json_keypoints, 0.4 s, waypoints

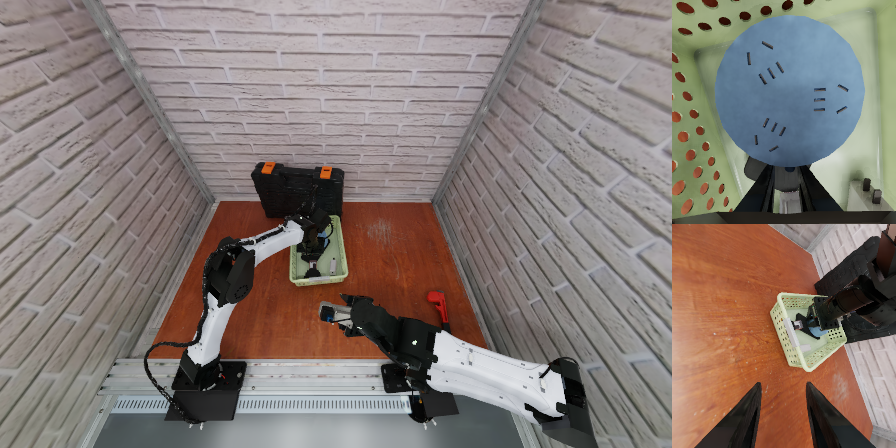R 163 -81 168, 60 54 -58, 78 -25 57, 43. L 420 29 39, 27 0 -96, -7 -100 -2, 23. Camera -48 -61 800, 63 0 -78, 0 -100 1
{"right": {"points": [90.9, -146.2, 237.4, 138.9, -72.9, 149.5, 188.0, -88.9, 185.5]}, "left": {"points": [387.9, 29.4, 154.3, 418.7, 7.8, 38.4, 421.7, 50.4, 39.1]}}

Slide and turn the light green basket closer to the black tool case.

{"right": {"points": [90.9, -145.9, 238.2, 138.9, -73.4, 149.7, 188.3, -89.5, 185.9]}, "left": {"points": [384.0, 51.3, 248.6, 415.1, 28.2, 133.0, 418.6, 71.1, 133.4]}}
